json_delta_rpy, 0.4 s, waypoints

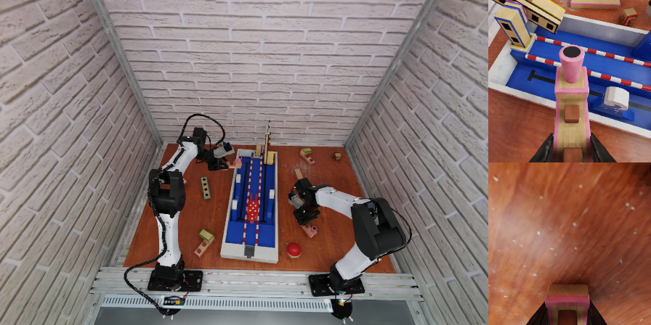R 249 -219 17, -2 -1 -100, 51 -86 0, 30. L 471 142 144, 15 -70 -70, -98 -22 1, 31. Camera -118 50 890, 63 1 -78, 2 -100 1

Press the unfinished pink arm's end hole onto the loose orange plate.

{"right": {"position": {"x": 19.4, "y": -43.2, "z": 85.8}, "rotation": {"roll": 2.7, "pitch": 0.3, "yaw": -22.6}, "grip": 0.00}, "left": {"position": {"x": -64.7, "y": -90.1, "z": 66.7}, "rotation": {"roll": 0.4, "pitch": -0.2, "yaw": -12.7}, "grip": 0.00}}
